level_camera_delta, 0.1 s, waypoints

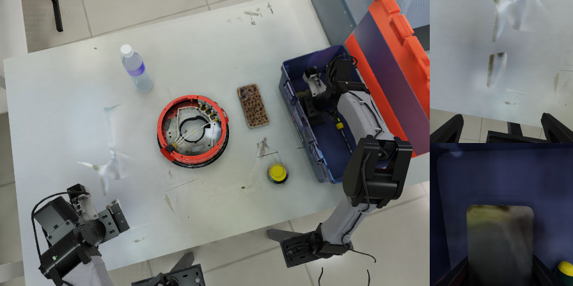R 318 925 366, -9 97 24, 95 1 30, 64. L -285 787 -8, -10 97 22, 89 -1 45, 89. Camera 949, 0 97 25, 100 0 0

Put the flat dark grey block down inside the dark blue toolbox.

R504507525510498501459 L500500500500500501501
